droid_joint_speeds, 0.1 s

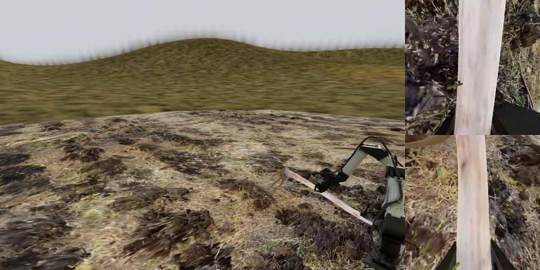R joints 14 135 71 16 31 7, 527 -241 148, 70 -36 -62, -22 -93 28, 35. L joints -76 139 46 51 -1 -71, 113 -156 77, 21 -72 -66, -16 -69 71, 34. Camera -155 1408 876, 75 -62 -20, -64 -77 0

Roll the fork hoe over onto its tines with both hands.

[0.06, 0.00, 0.01, 0.01, 0.12, -0.07, 1.00, 0.00, 0.00, -0.03, 0.01, -0.02, 0.03, 0.65]
